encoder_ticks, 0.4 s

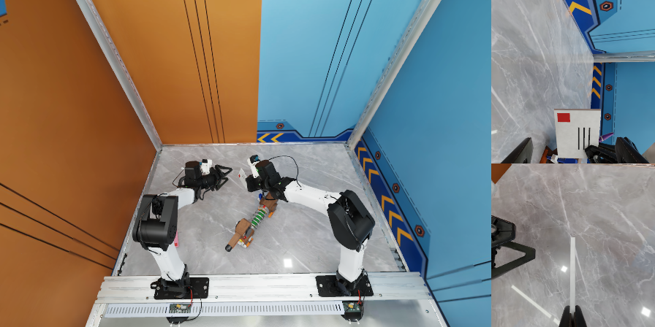R joints 40 110 77 -5 -3 20, 410 48 123, 57 54 -62, 46 -84 -30, 4. L joints -5 105 54 23 47 -61, 441 142 123, 53 -78 -33, 8 -34 94, 70. Camera -113 53 892, 63 0 -78, -1 -100 -2
2500,3299,2927,1995,2016,2279,4,1988,3239,2657,2305,2586,1351,70

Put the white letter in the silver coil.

2522,3202,2892,1915,2000,2197,0,2130,3067,2649,1914,2442,1589,76
